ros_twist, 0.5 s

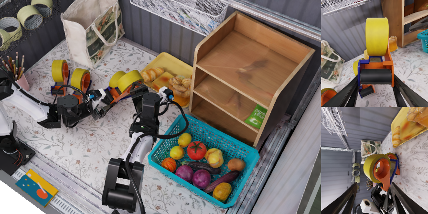R 377 -73 229, 62 74 -25, -6 -28 -96, 71. L 338 50 146, 94 -30 -14, -33 -89 -32, 60. Camera -249 -593 1248, 49 33 -81, 55 -83 -1

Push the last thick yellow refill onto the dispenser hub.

right_twist: {linear: {x: 0.001, y: 0.000, z: 0.002}, angular: {x: 0.00, y: -0.01, z: 0.00}}
right_gripper: {position: 0.072}
left_twist: {linear: {x: -0.010, y: -0.005, z: -0.098}, angular: {x: -0.33, y: 0.24, z: 0.06}}
left_gripper: {position: 0.019}
